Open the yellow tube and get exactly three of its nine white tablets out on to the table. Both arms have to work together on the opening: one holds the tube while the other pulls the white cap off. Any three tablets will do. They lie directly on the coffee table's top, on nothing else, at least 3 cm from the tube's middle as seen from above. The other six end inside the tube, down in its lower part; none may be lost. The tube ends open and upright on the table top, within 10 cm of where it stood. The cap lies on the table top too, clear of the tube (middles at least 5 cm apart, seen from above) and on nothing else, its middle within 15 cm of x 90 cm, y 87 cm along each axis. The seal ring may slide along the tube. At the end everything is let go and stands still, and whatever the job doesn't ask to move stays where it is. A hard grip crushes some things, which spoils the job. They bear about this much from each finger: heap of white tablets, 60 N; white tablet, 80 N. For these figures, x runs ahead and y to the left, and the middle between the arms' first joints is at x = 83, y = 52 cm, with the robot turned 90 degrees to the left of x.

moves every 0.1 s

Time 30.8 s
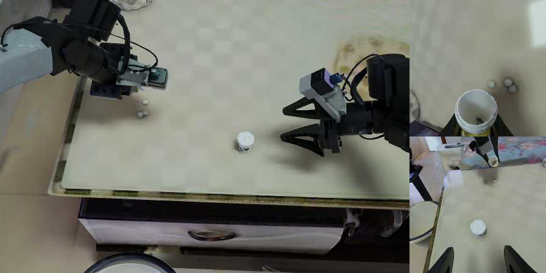C555 R536656367409537517519501598059 L466661396539583540483549414031

L519456480489497468490
L518462477488497468490
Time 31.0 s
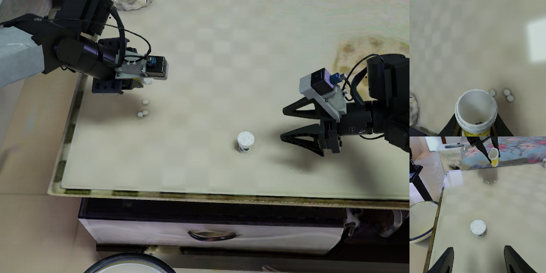C555 R536656367409537517519501598059 L470656394550578538492548413031

L516469473486497470490
L516472472484498470490
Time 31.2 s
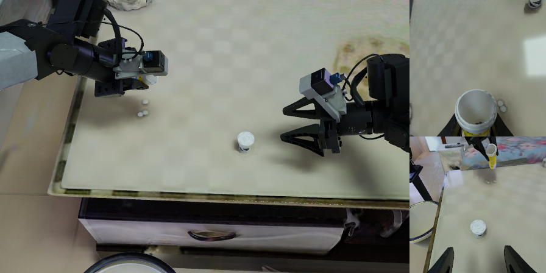C555 R536656367409537517519501598059 L472654392558574536497545411031

L515472472484498471490
L515471471484498471490
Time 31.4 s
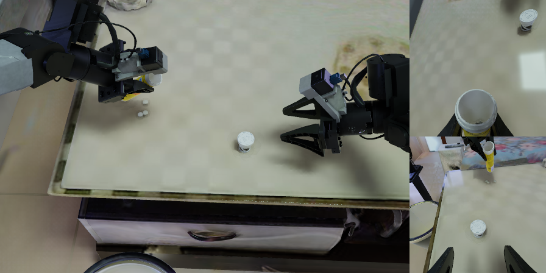C555 R536656367409537517519501598059 L475653389566568532504540408031

L514470470484499471490
L515471469483499471490
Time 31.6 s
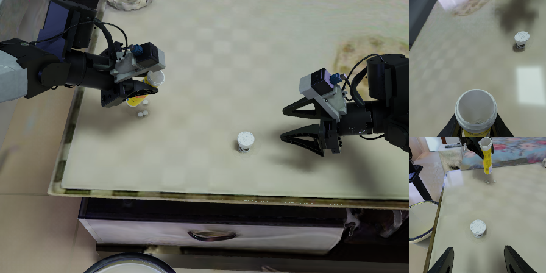C555 R536656367409537517519501598059 L478650385576557530512533407031

L515472468482500472490
L515475467481500473490
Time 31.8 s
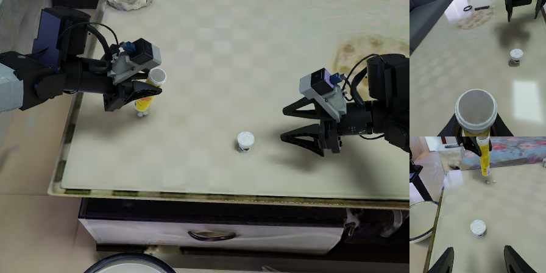C555 R536656367409537517519501598059 L480647383583547529518527405031

L516477465481501473490
L516481464480502473490
